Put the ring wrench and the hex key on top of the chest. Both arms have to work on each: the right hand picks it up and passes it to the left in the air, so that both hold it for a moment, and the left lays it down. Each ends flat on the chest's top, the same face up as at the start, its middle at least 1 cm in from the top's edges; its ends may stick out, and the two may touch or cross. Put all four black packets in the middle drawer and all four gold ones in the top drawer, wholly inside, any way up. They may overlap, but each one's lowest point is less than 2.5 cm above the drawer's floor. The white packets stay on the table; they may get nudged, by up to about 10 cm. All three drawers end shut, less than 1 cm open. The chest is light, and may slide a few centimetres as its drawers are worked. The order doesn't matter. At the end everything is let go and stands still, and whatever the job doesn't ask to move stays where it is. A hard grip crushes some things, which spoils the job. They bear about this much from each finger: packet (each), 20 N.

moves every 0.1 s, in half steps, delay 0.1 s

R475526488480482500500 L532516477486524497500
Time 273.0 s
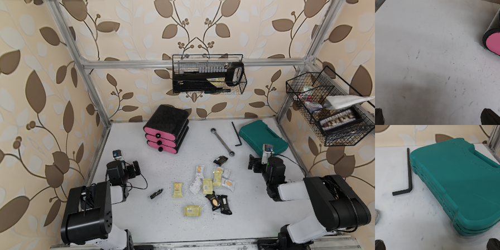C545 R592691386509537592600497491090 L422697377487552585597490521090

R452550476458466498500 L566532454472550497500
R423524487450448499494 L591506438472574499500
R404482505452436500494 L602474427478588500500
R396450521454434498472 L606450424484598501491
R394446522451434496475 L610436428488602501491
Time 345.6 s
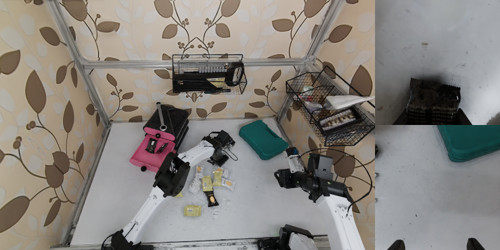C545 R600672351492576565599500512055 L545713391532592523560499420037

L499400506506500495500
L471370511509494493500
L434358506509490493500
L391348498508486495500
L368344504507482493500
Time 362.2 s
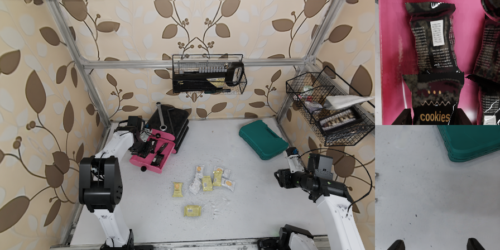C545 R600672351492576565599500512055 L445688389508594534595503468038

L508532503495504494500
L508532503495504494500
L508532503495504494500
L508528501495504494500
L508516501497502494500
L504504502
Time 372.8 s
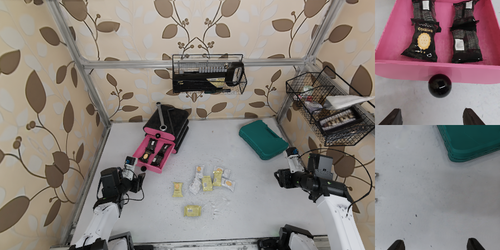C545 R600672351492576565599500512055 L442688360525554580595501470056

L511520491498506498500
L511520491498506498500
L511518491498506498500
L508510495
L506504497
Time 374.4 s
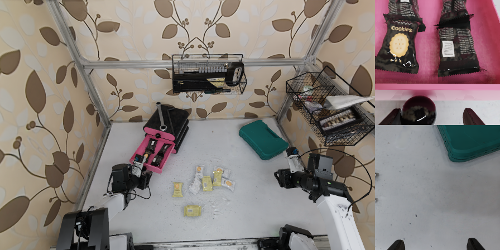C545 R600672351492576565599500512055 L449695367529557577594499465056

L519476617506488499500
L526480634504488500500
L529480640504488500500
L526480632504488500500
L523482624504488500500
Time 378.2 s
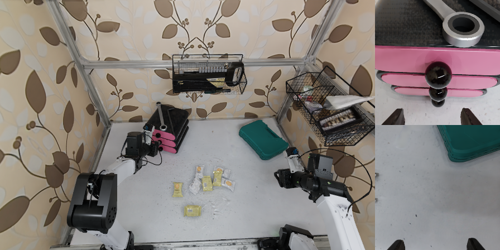C545 R600672351492576565599500512055 L457676399526551582595502469050

L510496499488508499500
L512528495484506499500
L511546487482506500500
L510548481482506500500
L506534479484506499500
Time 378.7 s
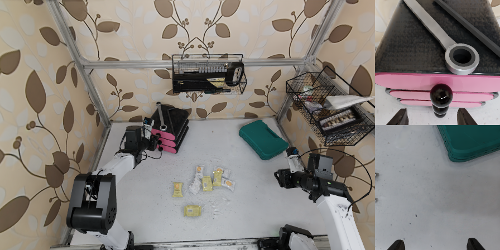C545 R600672351492576565599500512055 L457671402526550583595502469045

L506528477486506499500
L506528477486506499500
L508526479486506499500
L508524479488506499500
L507518483492504499500
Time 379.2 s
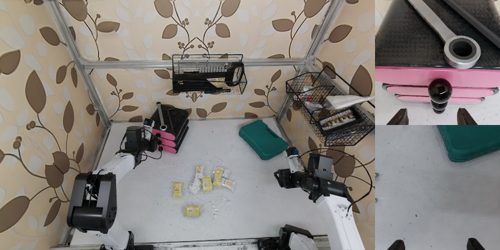C545 R600672351492576565599500512055 L457673401527552581595501468045

L505510490
L501506492
L499504494
L500504496
hold
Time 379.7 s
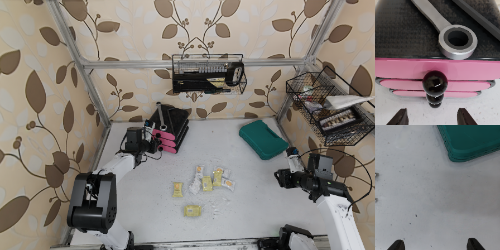C545 R600672351492576565599500512055 L458675400528555579594499467045

hold
L498494500
L498494502
L500494502
L500492502
L500492502
L498494502
L498494502
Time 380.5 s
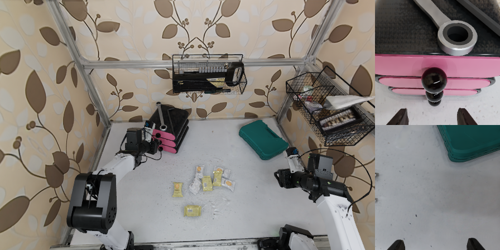C545 R600672351492576565599500512055 L458676399528555578594499467045

hold
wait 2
L501504516
L505508530502498502500
L512514547
L516520563
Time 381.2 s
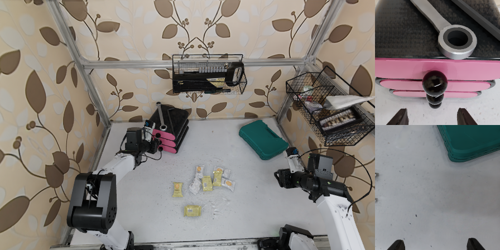C545 R600672351492576565599500512055 L458675400529554579594499466045

L519516557
L516508543500500500500
L510504527500500498495
L506502520500500498495
L505506516498498498495
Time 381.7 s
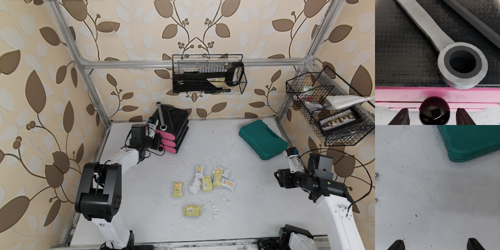C545 R600672351492576565599500512055 L460677407529554579594500466041

L503510514496498498495
L503508514498498500495
L503510512496498500495
L503510508496498498495
L502508504498498498495
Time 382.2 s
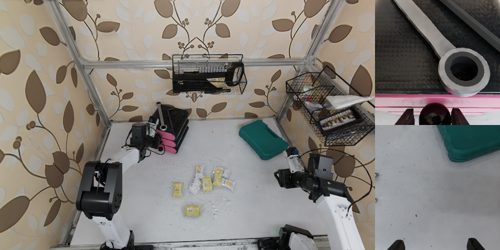C545 R600672351492576565599500512055 L461677408529554579594500465032

L500504500498498498495
L498504500498498500495
L496504500498498500495
L498504500498498500495
L498502500498498500509
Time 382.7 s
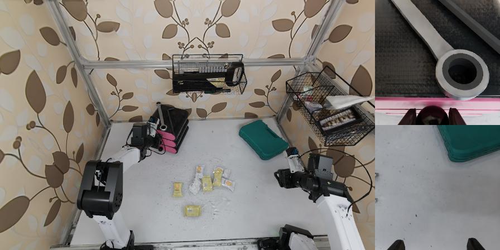C545 R600672351492576565599500512055 L461678409529554579594500465029

L494502482500502500500
L493500466502504500500
L479504428498506500500
L472508388496506500500
L466512365492508501500
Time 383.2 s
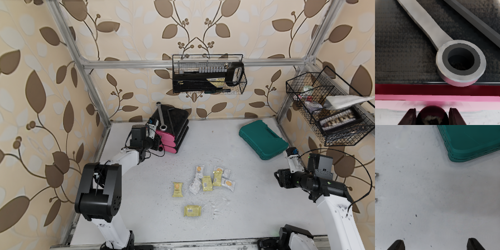C545 R600672351492576565599500512055 L460678404529554579594500466029

L465514361492508501500
L468512366494508501500
L468512372494508499500
L472510390496508498500
L478506408498506498500
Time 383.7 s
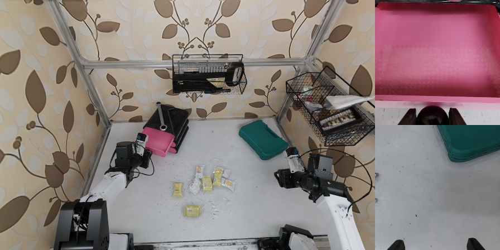C545 R600672351492576565599500512055 L451678380528555578594500467029

L484502435502504500500
L486500455
L494500472
L498500482
L501498486
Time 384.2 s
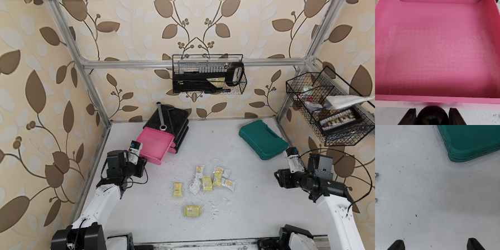C545 R600672351492576565599500512055 L447678371528556578594499467029

L501498488
L501498488
L503498490
L503498494
L504500498
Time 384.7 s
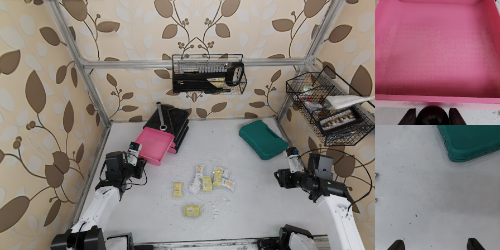C545 R600672351492576565599500512055 L447678370528556578594499467029

L506500499
L506500501
L506500501
L504500500
L504500500
L504498500
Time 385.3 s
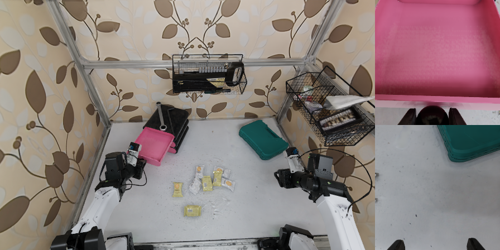C545 R600672351492576565599500512055 L447678370528555579594499467029

L504498500
hold
L507508493496502498522
L513516485492506497522
L497516464486498499512
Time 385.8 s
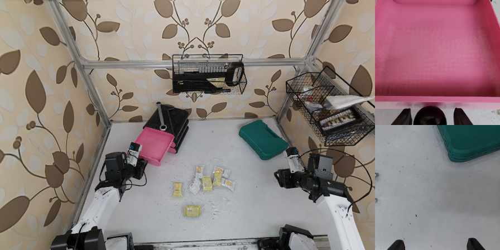C545 R600672351492576565599500512055 L447678369530555578593499464044

L479514446482492502500
L463502429476474504500
L455498420472460505500
L501506422463460507500
L544514428457460508500
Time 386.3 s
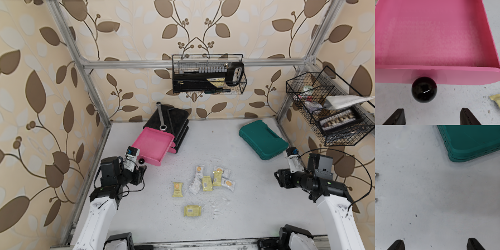C545 R600672351492576565599500512055 L446674360526558577595500468050

L591524442449468509500
L596528451447462513500
L593534465449454515505
L594534475455448518505
L593528480471442515515
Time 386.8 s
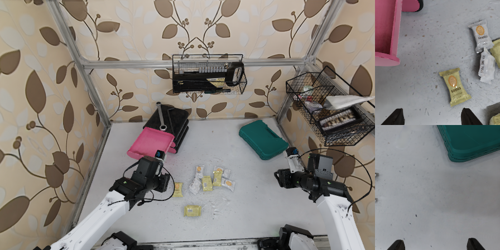C545 R600672351492576565599500512055 L476678348524579556594495467053

L595522481485438511512
L594518473501436508509
L595520467509436507500
L597520465517440509500
L600518469523442506500
